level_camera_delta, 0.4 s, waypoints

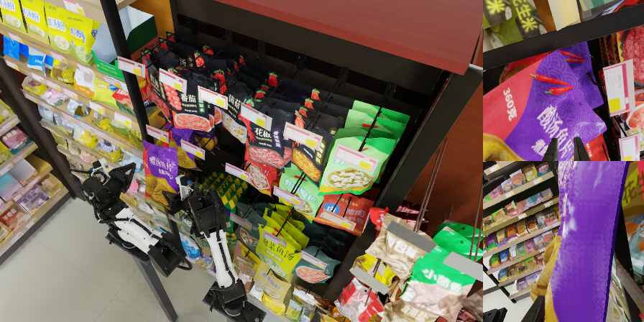R -291 1140 778, -81 0 59, 55 38 75, 31. L -405 1020 807, 48 0 88, 24 -96 -13, 13. Camera 2273, 0 77 63, 100 0 0

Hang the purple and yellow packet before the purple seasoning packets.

R514477511506506496469 L500500500500500500499
